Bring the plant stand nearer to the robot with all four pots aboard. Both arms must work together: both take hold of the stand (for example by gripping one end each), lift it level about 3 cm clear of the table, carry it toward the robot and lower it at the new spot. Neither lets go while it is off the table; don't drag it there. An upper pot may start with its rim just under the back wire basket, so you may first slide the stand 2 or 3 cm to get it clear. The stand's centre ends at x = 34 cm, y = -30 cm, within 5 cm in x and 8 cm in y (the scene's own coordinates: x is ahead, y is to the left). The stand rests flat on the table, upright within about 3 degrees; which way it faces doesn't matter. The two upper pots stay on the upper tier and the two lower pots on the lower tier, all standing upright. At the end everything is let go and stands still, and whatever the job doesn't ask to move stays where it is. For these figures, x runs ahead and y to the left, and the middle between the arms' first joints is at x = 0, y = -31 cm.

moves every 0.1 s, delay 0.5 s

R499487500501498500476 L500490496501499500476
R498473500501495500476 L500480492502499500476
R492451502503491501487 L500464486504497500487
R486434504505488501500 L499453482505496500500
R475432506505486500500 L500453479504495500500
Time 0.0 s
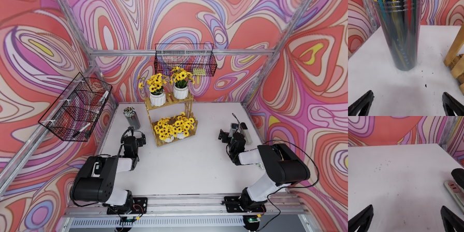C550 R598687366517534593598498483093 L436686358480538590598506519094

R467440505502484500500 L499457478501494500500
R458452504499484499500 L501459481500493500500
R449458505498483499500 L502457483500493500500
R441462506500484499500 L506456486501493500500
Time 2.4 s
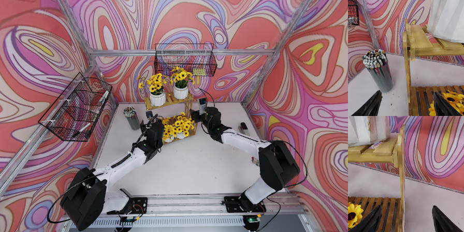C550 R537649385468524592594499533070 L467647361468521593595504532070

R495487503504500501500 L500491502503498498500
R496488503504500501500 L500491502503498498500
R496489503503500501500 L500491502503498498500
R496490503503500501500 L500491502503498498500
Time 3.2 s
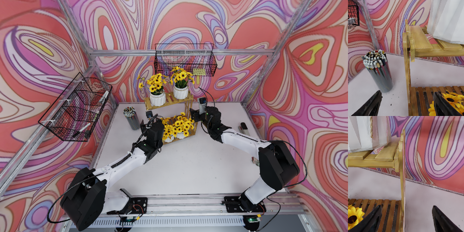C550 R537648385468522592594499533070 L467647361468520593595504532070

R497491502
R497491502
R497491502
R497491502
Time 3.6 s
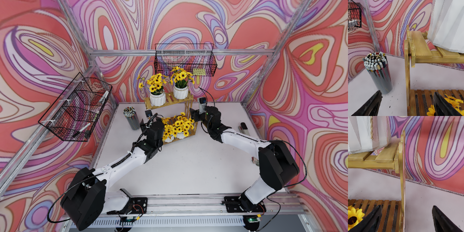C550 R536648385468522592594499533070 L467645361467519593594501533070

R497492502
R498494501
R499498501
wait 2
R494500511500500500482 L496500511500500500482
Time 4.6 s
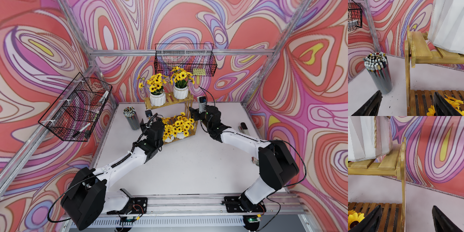C550 R536646386468519593594500533070 L467644361467518592594501534070

R495508514497501498484 L497500519500505501483
R499509505496500498473 L500500510500505501473
R501508502497500498481 L501500506500504501481
R502509500497500499493 L501500504499503501495
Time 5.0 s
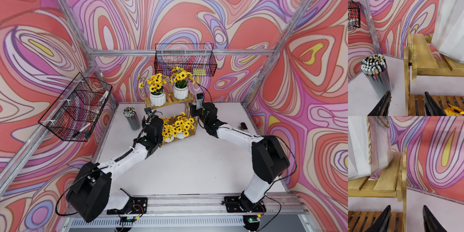C550 R532644393468517593595500533039 L465645367465519592593500536040

R501508500496499500493 L500500503499502502500
R500508499496499501493 L500500503499502502500
R500508499496499501493 L500500503499502502500
R501488499501499503493 L499487503503502500496
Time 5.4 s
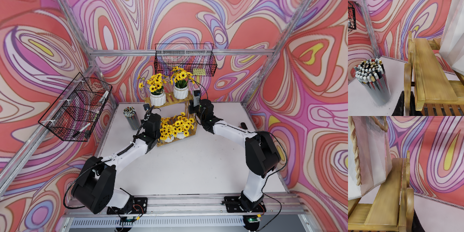C550 R530644398469516594595498531008 L463645373466518592594500535005

R501467499506499506493 L498473503507501499496
R502443497511499509493 L497460503512500497496
R504419495517499512493 L496447502516500496496
R504403491519498513493 L494435499518499495496
R505386488522498515493 L493423496520499495496
R506377485522498516494 L493414493520499495496
R506368481524498516494 L492407490521499494496
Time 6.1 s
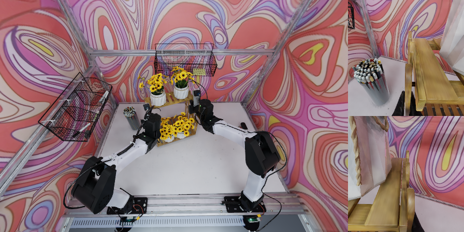C550 R530644399471516594595497530007 L463645373466519592594499534005

R506367479525498517494 L492407489521499494496
R508369478525498517494 L492411488521499494496
R508378479525498517494 L492421489521499493496
R508387480525498516494 L492429491520499493496
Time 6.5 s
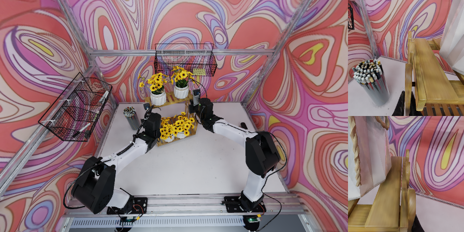C550 R531644399472520594595495530007 L463644373466519592594500534005

R509391481524498516494 L492434491520499493496
R509392482525498516494 L492434492520499493496
R509391482525498517494 L493434492520499493496
R509390482525498517494 L492433492521499492496
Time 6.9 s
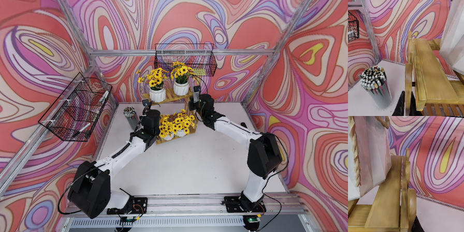C550 R530637398472520594595496530007 L463637372466518592594501534005

R509390482525498517494 L493433492521499492496
R509389482526498517494 L492433492521499492496
R511392479525499517494 L495434490520499493496
R513394476525499516494 L496436488520500493496
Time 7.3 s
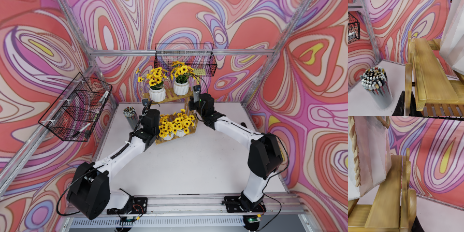C550 R530637398472521594595496530007 L463636372466518592594501534005

R518399467524501516494 L500438482519502493496
R523404458523503516494 L504441477519503493496
R528411448522505516494 L508445470518505493496
R529418444522506516494 L510449467517505492496
R530424441521507516494 L512453464516506492496
R531429440521507515494 L513455463516506492496
R529433441520507514494 L513458464515506492496
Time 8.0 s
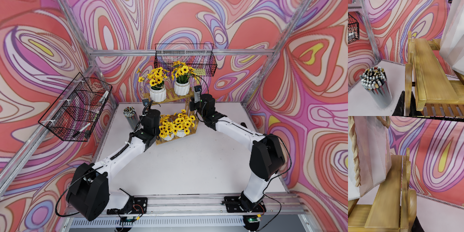C550 R532636396473522594596496528007 L464635371468518593595501533005

R528438444519507514494 L513459466514506492496
R524443451518506513494 L511463471512505491496
R521449457516505512494 L510468474511504491496
R515451467516504511494 L505470480511503491496
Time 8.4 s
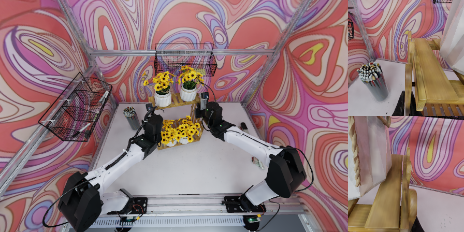C550 R540637381481523595598496520007 L471635362476519595597502524005

R510451475516502511494 L501470485511501491496
R504458485516501511494 L498476491510500491496
R501466490515499511494 L496482494510499492496
R498471494515499511494 L495486496510499492496
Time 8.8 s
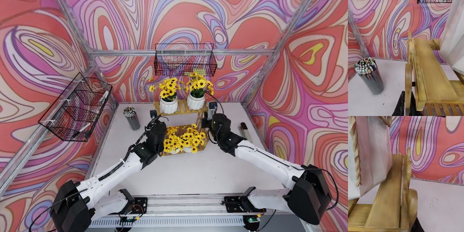C550 R549638365489523597599496512007 L478636353484519597599503516005

R498471496516499511494 L496487498510499492496
R498474498514498510494 L497487500509499494496
R497483498512498509494 L497493500507499495496
R497490499508498507494 L498497501505500497496
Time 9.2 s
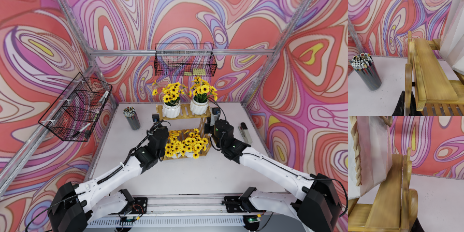C550 R552641359493525597600495509007 L480639349487521597599503512005

R498496499505498506494 L499501501503500499496
R498504498502498505494 L500505500501501500496
R498511498500498504494 L501510500500502502496
R498517497498498503494 L500514500499502503496
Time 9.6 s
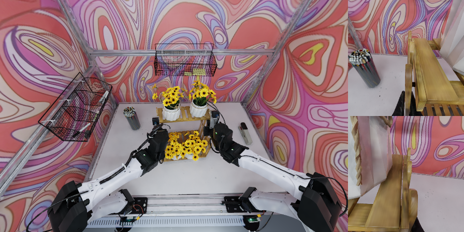C550 R552644358493522597599494509007 L480643348488520597599501512005

R499523496496498502494 L500517500498502505496
R499523496495498502520 L501515500497503505522
R499523495495498502520 L501514500497503505522
R499522495494498501515 L500514499497503505517
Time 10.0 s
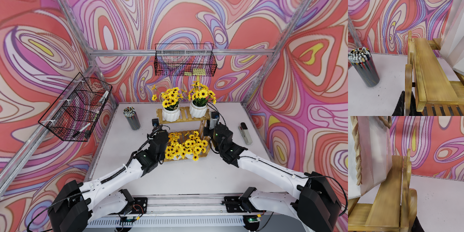C550 R551644358492519598599494509007 L480644348488519597599500513005

R501515496496499501500 L500512498497502504500
R501512496497499501500 L500511498498502504500
R501512496497499500500 L499510498498502504500
R502503485498499501518 L499503487499501503519
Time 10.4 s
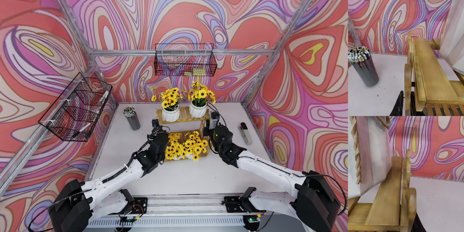C550 R551645358492518598599495509017 L480645348488519597599499513017

R504495473500499502518 L501497475500501502519
R509489458500500502516 L499490459499501502516
R517485450499501502507 L493486450499499502506
R524486453497502500500 L483486452498497503500
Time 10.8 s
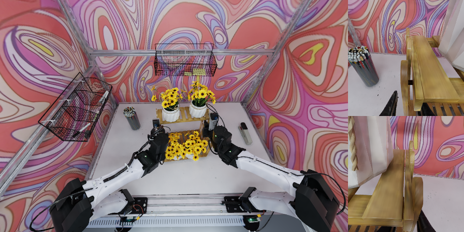C550 R551647358491520598599495510025 L480646348488519597599501512025

R528492460495503498500 L478487458497495504500
R525503472493504496500 L477491471496495505500
R519510481493503495500 L479494480497495506500
R512513490493502495500 L483502489497496506500
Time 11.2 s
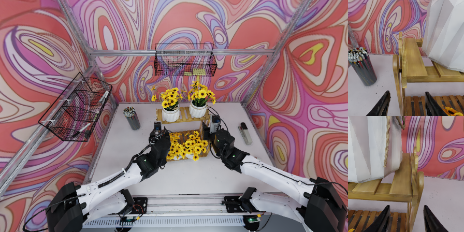C550 R549642350487516598599498513047 L484642341492517598600499508048

R509510494495502497500 L487506494497497506500
R506507496496501499500 L491505496498498505500
R505503497 L492503497498499503500
R505502497 L493502497
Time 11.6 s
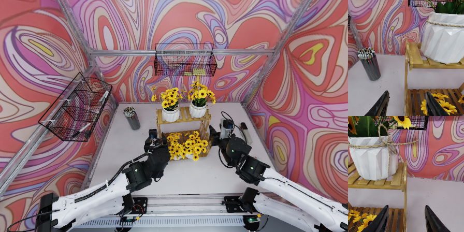C550 R555633339487514598599500513049 L482635329492517598600497508049

R505501497 L494501498
R505501497 L494501498
R505500497 L495500498
R505500497 L495500498
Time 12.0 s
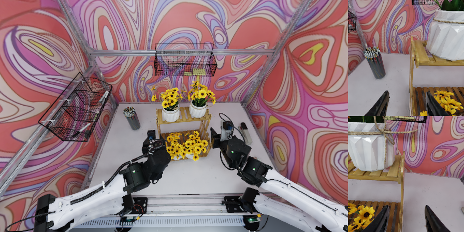C550 R557636338489519598599497512049 L479635327490518598599500510049

R504500498 L494501498
R503500498 L495501498
R503500498 L495501498
R503500498 L495501498
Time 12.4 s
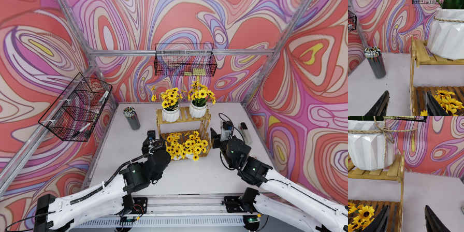C550 R557636337489519598599496512049 L479636327489519598599501511049

R503500499 L495501498
R503500499 L495501498
R503500499 L495501498
R503499498 L495501498
R503500498 L496501499
R502499499 L497501499
R502499499 L499501500
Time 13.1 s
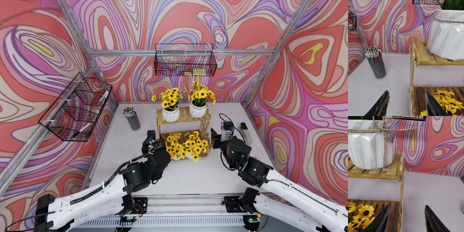C550 R557636337489520597599497512049 L479635327489519598599501511049

R502500499
R502500499
R502500499
R502500499
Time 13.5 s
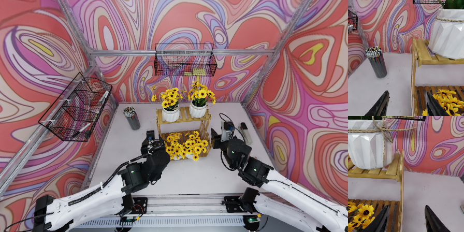C550 R557636337489520597599497512049 L478635326489519598599501511049

R502500499
R502500499
hold
hold
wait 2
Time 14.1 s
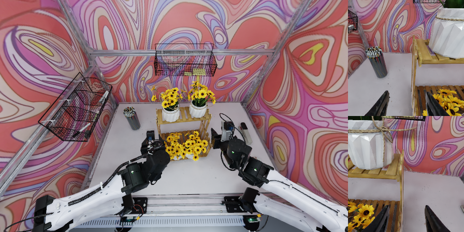C550 R557636337489520597599497512049 L478636326489519598599502511049

hold
hold
hold
hold
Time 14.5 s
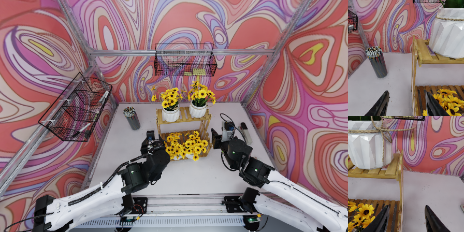C550 R558636337489520597599498512049 L478636326489519598599502511049

hold
hold
hold
hold
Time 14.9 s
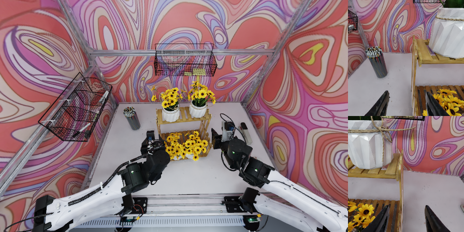C550 R558636337489520597599498512049 L478636326489519598599502511049

done
